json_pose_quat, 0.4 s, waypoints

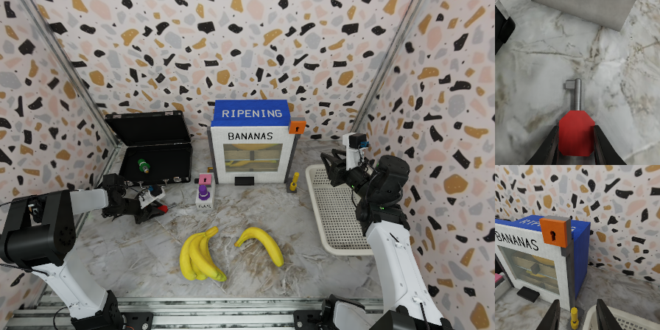R 380 -310 311, 91 38 -15, 38 -92 -1, 37. L 367 264 14, 30 -62 -72, -90 -45 1, 34. Camera -60 -57 795, 64 -2 -77, -1 -100 1
{"right": {"position": [0.380, -0.310, 0.311], "rotation": [0.131, -0.746, -0.144, -0.637], "gripper": 0.037}, "left": {"position": [0.367, 0.264, 0.014], "rotation": [0.201, 0.790, -0.487, 0.314], "gripper": 0.034}}

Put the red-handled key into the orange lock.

{"right": {"position": [0.381, -0.310, 0.310], "rotation": [0.131, -0.747, -0.144, -0.636], "gripper": 0.036}, "left": {"position": [0.367, 0.266, 0.103], "rotation": [0.201, 0.789, -0.489, 0.313], "gripper": 0.000}}
